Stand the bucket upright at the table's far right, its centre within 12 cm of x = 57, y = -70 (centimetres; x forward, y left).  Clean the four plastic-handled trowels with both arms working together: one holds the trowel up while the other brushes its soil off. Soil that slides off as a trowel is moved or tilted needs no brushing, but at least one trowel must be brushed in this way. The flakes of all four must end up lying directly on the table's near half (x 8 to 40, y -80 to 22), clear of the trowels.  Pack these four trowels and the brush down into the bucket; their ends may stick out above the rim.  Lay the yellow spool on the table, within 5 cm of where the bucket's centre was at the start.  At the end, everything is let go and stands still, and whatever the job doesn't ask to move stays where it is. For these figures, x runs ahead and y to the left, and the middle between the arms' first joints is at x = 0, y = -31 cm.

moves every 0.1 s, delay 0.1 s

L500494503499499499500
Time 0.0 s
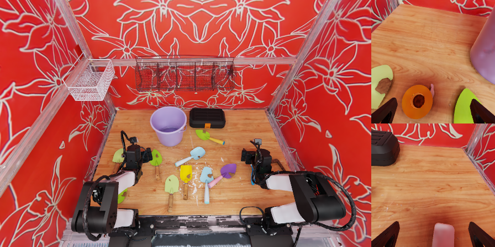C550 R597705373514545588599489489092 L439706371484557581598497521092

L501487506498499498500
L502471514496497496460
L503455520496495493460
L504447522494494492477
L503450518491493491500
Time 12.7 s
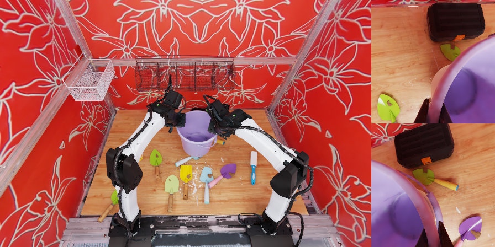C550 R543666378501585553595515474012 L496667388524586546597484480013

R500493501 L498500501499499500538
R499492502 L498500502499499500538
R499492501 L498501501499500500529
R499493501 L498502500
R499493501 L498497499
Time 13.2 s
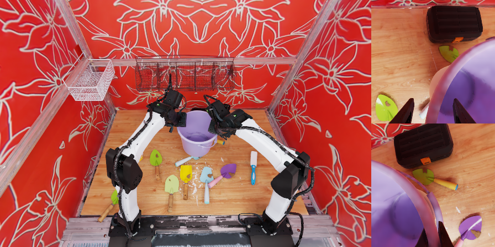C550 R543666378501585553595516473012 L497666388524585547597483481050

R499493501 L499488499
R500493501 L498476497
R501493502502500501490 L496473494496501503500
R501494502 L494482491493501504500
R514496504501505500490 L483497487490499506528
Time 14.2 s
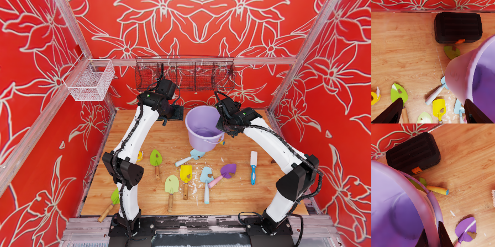C550 R554663381506583555590520461012 L488655385519588544598485488078

R548509502498517499490 L464526497500491503500
R546508503498517499490 L464526497501491503500
R534507502499513499490 L473518500502493502500
R535507501498513499490 L474520502502494502500
R538509500498514499490 L473524501501493503500
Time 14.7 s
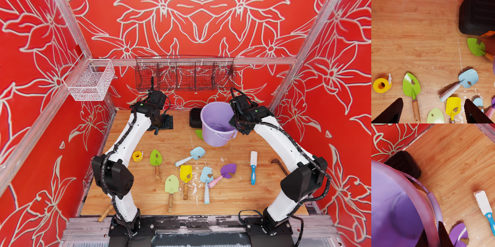C550 R572664383516583553579521443012 L475666381510590542599489500078

R544509501498516500490 L467531496500492503500
R537509499498513499490 L473524497500494503500
R535509499498513499490 L473523497501494503500
R536511499498513499490 L472524498501493503500
R542512499498515499490 L467531494500492503500
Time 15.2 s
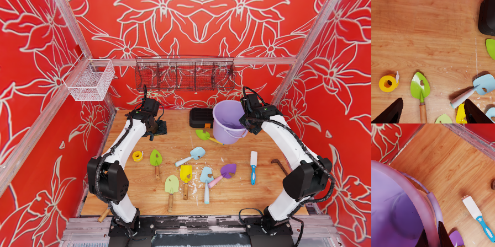C550 R586665384524584549568521430012 L465676380504591542599492508078

R536511499498513499490 L472524496500494503500
R536512500499513498490 L473524496500494503500
R536514500499514498490 L472525496501494503500
R541518500498516498490 L467531493500493503500
R535515500498513498490 L473525494500495503500
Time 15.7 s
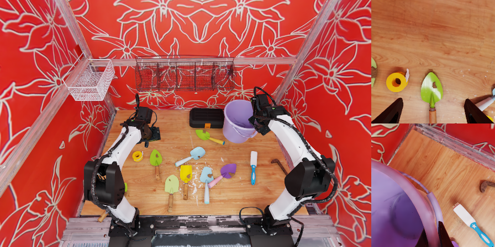C550 R600668384532584543554521419012 L454687377498591541598494518078

R536517501497513498490 L473525495501495503500
R536523501496514498490 L473526495501495503500
R542528501495516498490 L467531492500494504500
R535528501494513498490 L473525494500495504500
R532531501494512497490 L474525494500496504500
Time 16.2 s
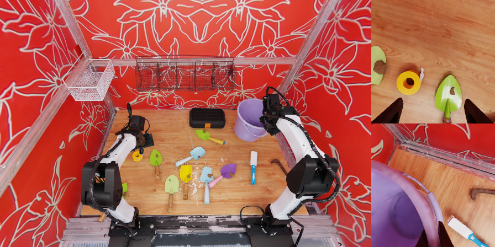C550 R615669384540583538538523410012 L444698374492591540596496529078

R529532501495511498490 L473527493500496504500
R528533501495511498490 L471529491500495504500
R523537501495509498490 L474526491499496504500
R517539501495506498490 L480520494500498504500
R509537500495503498490 L487513497500500503500
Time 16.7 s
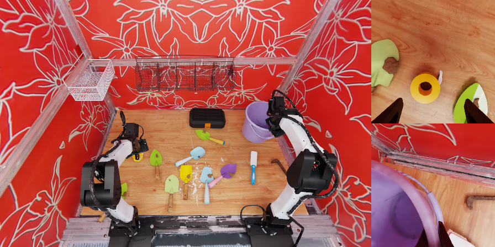C550 R625676385545583532527521406012 L435707372486591540593498536078

R506533501496502499490 L492511496498501503500
R506526502496502499490 L495509496497501502500
R506521502496502499490 L496510494497501502500
R506519501496502499538 L496510494496501502500
R505518499495502499538 L496510493496501502500
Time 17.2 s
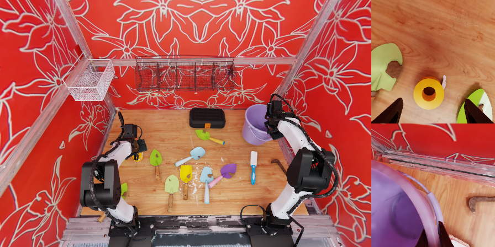C550 R625682385546583532526522406017 L433707372485590542593498537078

R505519497494501499528 L497510493496501501500
R504520493492501499500 L498510493496501501500
R504521492491501499500 L499507496497501500500
R503521492491500499500 L500504498
R502518492492500499500 L500502499
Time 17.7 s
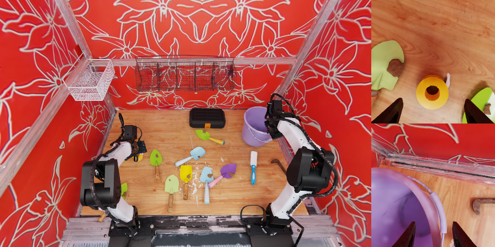C550 R626683387547582532525523406049 L432709371484590540593501536078

R501506493494500500500
R500493496
R499475498
R498459500
R497458501
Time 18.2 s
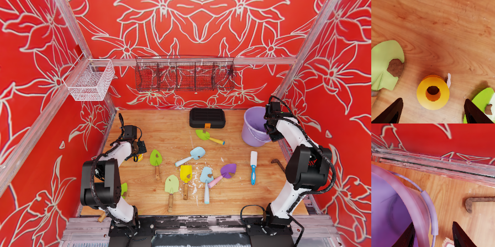C550 R626684385547584526524516404049 L432709371484591539593501536078

R489460494
R481465486498498501500
R480469485497498501500
R471476481498496502500
R466484476498496503500
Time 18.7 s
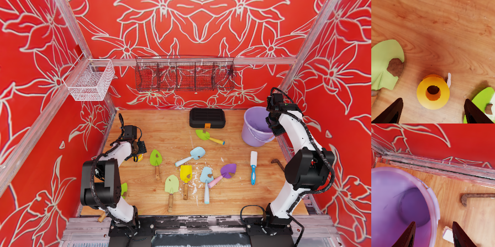C550 R623672384546585526525516405049 L432710371484591539593501536078

R462489472498495504500
R460494469498495505494
R461498470498496506494
R459502470497495506500
R468501478499497506500
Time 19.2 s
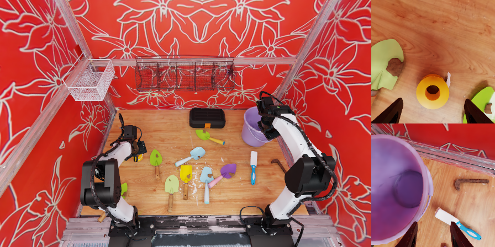C550 R609672375543587525532511406044 L432710371484591539593501536078

R467503478499497506500
R466505477499497507500
R461508473498496507500
R467504478499496507500
R468505478498497507500
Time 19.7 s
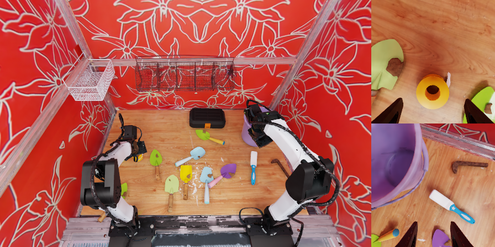C550 R597677367538589523538508408044 L432710371484591539593501536078

R467507477498497508500
R462510473497496508500
R468507477498496507500
R468506478498497507500
R467508477498497507500
